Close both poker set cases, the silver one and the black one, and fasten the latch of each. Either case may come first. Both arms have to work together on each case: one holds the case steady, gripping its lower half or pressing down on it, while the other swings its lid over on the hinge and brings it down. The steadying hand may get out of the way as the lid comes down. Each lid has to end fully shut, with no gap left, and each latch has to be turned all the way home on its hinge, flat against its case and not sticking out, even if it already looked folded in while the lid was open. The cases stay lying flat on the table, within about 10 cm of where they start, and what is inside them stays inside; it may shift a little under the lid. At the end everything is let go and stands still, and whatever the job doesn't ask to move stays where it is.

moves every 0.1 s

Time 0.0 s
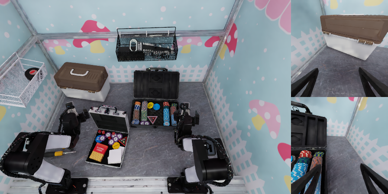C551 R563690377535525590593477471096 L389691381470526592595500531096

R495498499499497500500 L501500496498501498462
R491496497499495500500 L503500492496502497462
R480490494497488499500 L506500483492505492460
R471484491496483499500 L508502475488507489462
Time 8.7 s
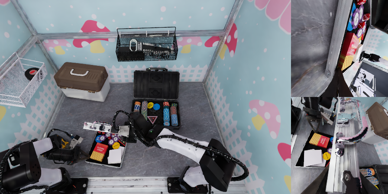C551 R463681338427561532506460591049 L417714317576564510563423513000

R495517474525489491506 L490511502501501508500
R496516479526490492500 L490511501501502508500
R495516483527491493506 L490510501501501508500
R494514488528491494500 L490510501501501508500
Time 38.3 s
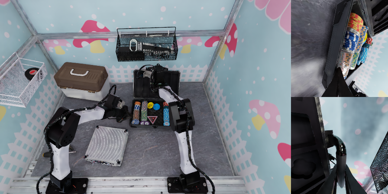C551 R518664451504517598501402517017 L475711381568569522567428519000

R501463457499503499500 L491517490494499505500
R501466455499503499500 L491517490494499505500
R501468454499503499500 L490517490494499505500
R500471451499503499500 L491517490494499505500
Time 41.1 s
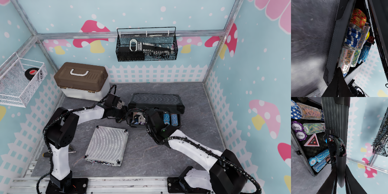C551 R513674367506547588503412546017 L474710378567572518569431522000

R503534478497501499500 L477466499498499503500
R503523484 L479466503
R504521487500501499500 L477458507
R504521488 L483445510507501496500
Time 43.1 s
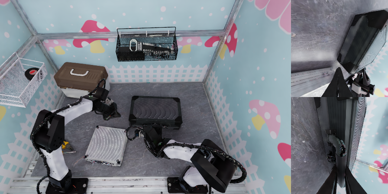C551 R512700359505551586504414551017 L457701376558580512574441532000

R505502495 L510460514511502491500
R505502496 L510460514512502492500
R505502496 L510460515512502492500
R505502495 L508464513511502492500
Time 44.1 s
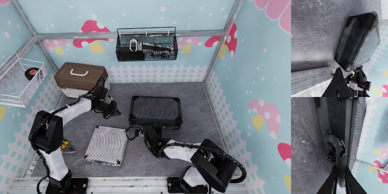C551 R512700359505551586504414551017 L457697377561578514573438529000

R505502495 L507476510508501495500
R505502496 L507476510508501495500
R505502496 L506476510508501495500
R505502496 L506478509507501495500
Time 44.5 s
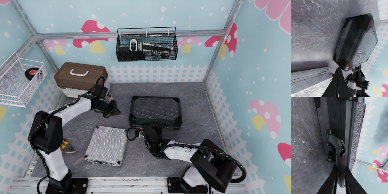C551 R512700359505550587503413550017 L458695378562577516572436528000

R505502496 L505483507506501496500
R505502496 L504489505504501497500
R505502496 L503491504503501497500
R505502496 L503492504503501497500
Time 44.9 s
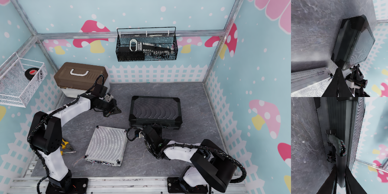C551 R512700359505550587503413549017 L458693378563576517571435526000

R505502497 L503492504503501498500
R505502496 L502492504503501498500
R505502496 L502492504503501498500
R505502497 L502493504503501498500
R505502497 L502493504503501498500
R505501497499502498514 L502493504503501498500
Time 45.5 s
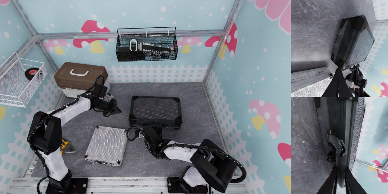C551 R512700359505550587503413549019 L458693378563576517571435526000

R504501498499502498507 L502493504503500498500
R503500500499502499526 L502492504503500498500
R500498502500501500520 L502493503503500498500
R498497505500501501523 L502493503503500498500
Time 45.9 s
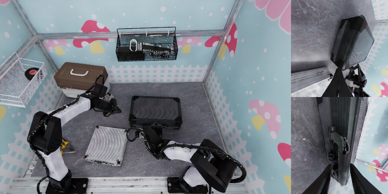C551 R513700358507550586502413550049 L459693379563576517571435526000

R497497507500501501512 L502493503502500498500
R497497511500501501506 L501494502
R496495515 L501495502
R496493518 L501495502
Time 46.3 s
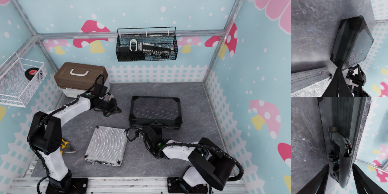C551 R513701360509551586500414551057 L459692379563575518571434525000

R496493520501500503500 L501495502
R494493517501499504500 L501495502
R493494515501499504500 L501495502
R492494515501498504500 L501495502
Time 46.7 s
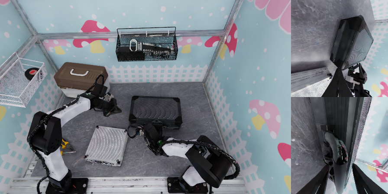C551 R514701363510551586501414551057 L459692379564575518571434525000

R493494514501499504500 L501495502
R493493515502499504500 L501496502
R492492515502499504500 L500498501
R492491514502499504500
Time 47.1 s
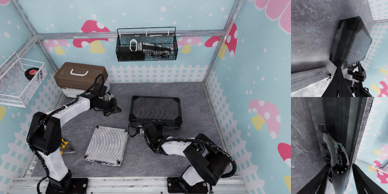C551 R514702364510551585500414552057 L459691379564574518570433524000

R492491513502498504500
R492490511502498505500
R492490511502499505500
R492490510503499505500
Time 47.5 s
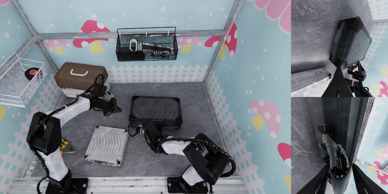C551 R514702365510552585499415552057 L459691379564574519570433524000

R492490510503499505500
R492490510503499505500
R492490510503499505500
R492490510503499505500
R492490510503499505500
R492490509503500505500
R493490508503500504500
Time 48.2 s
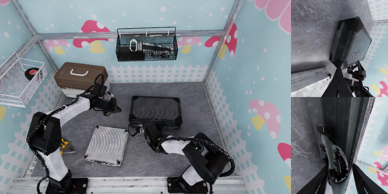C551 R514702365509552585499415552057 L459691379564574519570433524000

R493489507503500504500
R493489507503500504500
R493489508503500504500
R493489508503500505500
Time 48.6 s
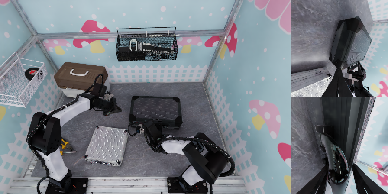C551 R514702365510553585499415553058 L459691379564574519570433524000

R493489510504500505500
R493489511504500505500
R493489512504500505500
R493489512504500505500
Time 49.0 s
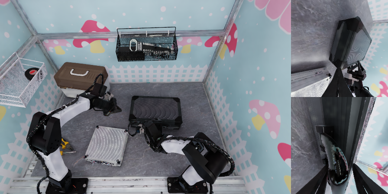C551 R514703366509553584499415553058 L459691379564574519570433524000

R493489512504500505500
R493489511504500505500
R493489511504500505500
R494489511504501505500
R494489511504501505500
R494489512504501505500
R493489511504500505500
R493489511504500505500
R494489511504500505500
R494489511504501505500
R494489508504501505500 L499500500500500500521
R493490505504501505500 L498498499500500500521
R493490498504500505509 L495496498500500500535
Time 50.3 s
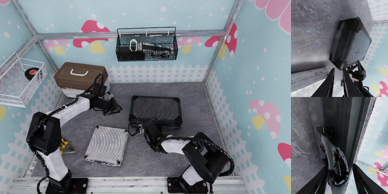C551 R514702366509553585499415553060 L459691379565574519570433524026

R492491491504500505509 L493494497500501500522
R494491481503501505520 L490493495500501500533
R497493471502501503516 L489494493499501501522
R503496462500503501518 L490494491499502501533
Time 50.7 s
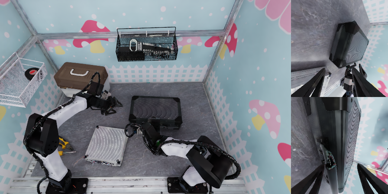C551 R509697362503548588504412548084 L456687380565573521569432524068

R511504459498504497510 L491496490498502501522
R515510464496505495505 L493499491498503501512
R518512469496505494505 L494501492498503502511
R518512472496505494505 L495501492498503502511
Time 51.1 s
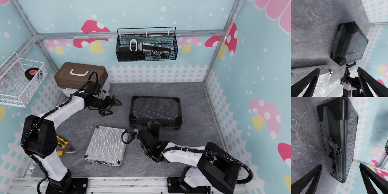C551 R507695353502548588506412548094 L453686379565573521569432524092

R517511474497504494500 L495500493498502501506
R517511477497504494500 L496498494
R517511480498504494500 L497498495
R517511483498504494500 L498499495
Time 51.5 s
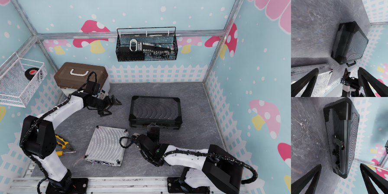C551 R507696348502549587506413549095 L452685378565573521569432525095

R516510484498504494500 L498500495
R516508484499504494500 L497500495
R515507484499503494500 L497499495
R515506487499503495500 L498499495
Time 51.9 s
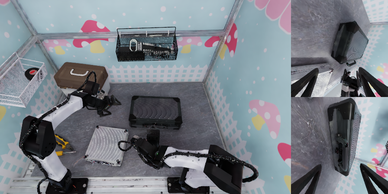C551 R507696345503549587506413549095 L452685378565574520569432525095

R515505491499503495500 L499500495
R515505493499503495500 L499501496
R514505494500502494500 L499501496
R513505494500502495500 L499501496
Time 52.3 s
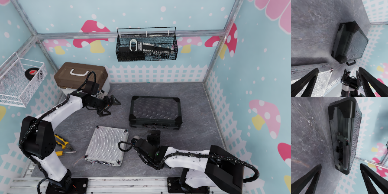C551 R508696345504550587506413550095 L451684378565574520569432525095

R512505494500502495500 L500501496
R512505494500502495500 L500501496
R512505494500502495500 L500501496
R512505494500502494500 L500501496
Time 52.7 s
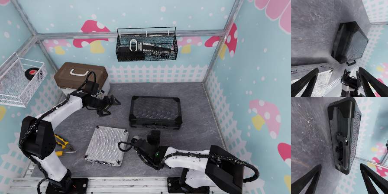C551 R508696344504550587507413549095 L451685378565574520569432525095

R512505494499502494500 L500501496
R512505495499502494500 L500501496
R512505495499501494500 L500501497
R511505495500501495500 L500500498
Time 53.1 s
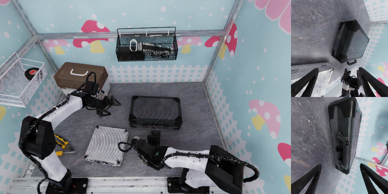C551 R508697344505550587506413550095 L451685377565574519570433525095

R511504496500501495500
R511504496500501495500
R511504496500501495500
R511504495500501495500
R511504495500501495500
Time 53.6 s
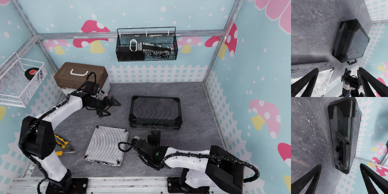C551 R508696344505549587506413549095 L451685377564574518570433525095

R511505496500501495500
R511506496499501495500
R510506495499501495500
R510505496499501495500
R510505496499501495500
R509505496499501495500
R509505496499501495500
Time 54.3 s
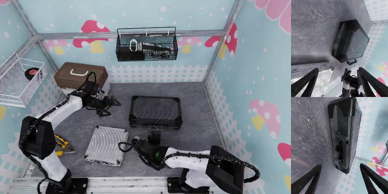C551 R509696344505550587506413549095 L451685377565574519570433524095

R509505496499501495500
R509505496499501495500
R509505496500501496500
R508504497500501496500
R507504497500501497500
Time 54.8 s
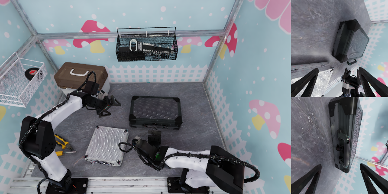C551 R510697344506550587505413549095 L451685377565574519570433524095

R506503497
R506503497
R506503497
R506503497
R506503497
R505503497
R504502498
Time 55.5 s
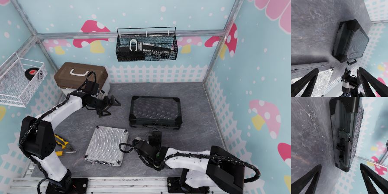C551 R510697343507550587504413549095 L451685377565574519570433524095

done
